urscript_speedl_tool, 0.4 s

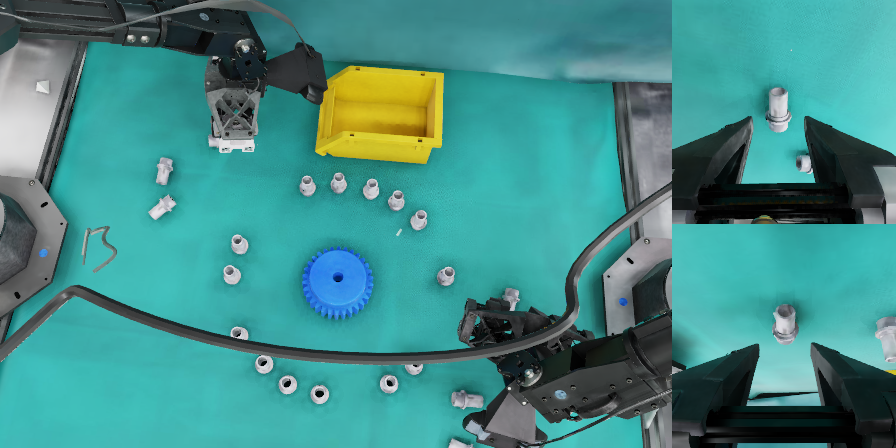R 245 755 168, 16 81 56, -96 0 27, 38. L -148 754 438, -20 98 -4, 16 0 -99, 38. Camera 801, 1 93 36, 100 -1 0

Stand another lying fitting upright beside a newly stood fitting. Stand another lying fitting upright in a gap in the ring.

speedl(in_tool([0.031, -0.002, 0.052, 0.00, 0.00, 0.00]), a=5) # right
rq_move(117) # right
speedl(in_tool([0.012, 0.000, 0.057, 0.00, 0.01, 0.00]), a=5) # left
rq_move(119) # left
